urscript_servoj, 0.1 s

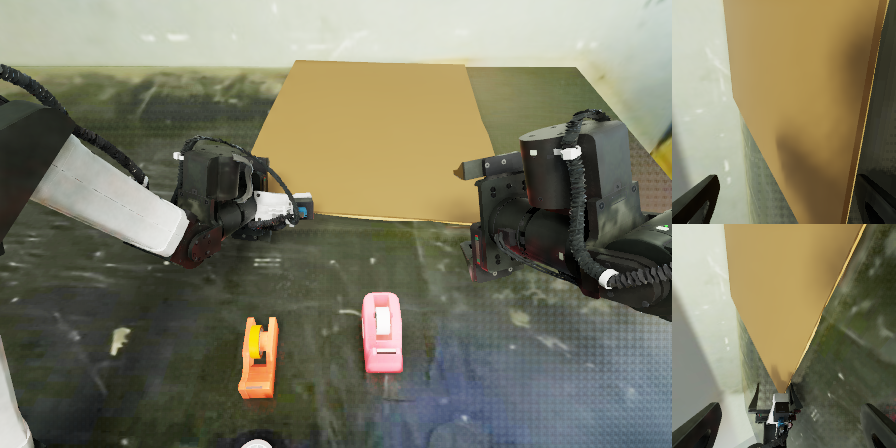R joints 30 65 37 -6 10 97, 320 -160 158, 79 25 -56, -53 -17 -83, 94. L joints -22 114 49 39 -7 81, 472 137 53, 87 -23 -44, -45 3 -89, 94. Camera -42 -2 515, 68 2 -73, 2 -100 -1
servoj([0.5254, 1.1424, 0.6536, -0.1112, 0.1816, 1.6906]) # right
rq_move(0) # right
servoj([-0.3900, 1.9931, 0.8591, 0.6752, -0.1155, 1.4212]) # left
rq_move(0) # left

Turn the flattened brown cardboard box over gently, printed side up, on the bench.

servoj([-0.4063, 1.9628, 0.8104, 0.8257, -0.1587, 1.4560]) # left
rq_move(27) # left
